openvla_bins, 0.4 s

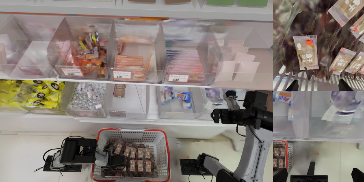R 426 122 718, -1 12 99, 100 1 1, 95. L -149 499 969, 8 55 83, 92 -36 16, 60. Camera 838, 2 -55 -83

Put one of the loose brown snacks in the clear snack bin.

128 128 128 128 128 128 255 113 135 144 127 115 132 159
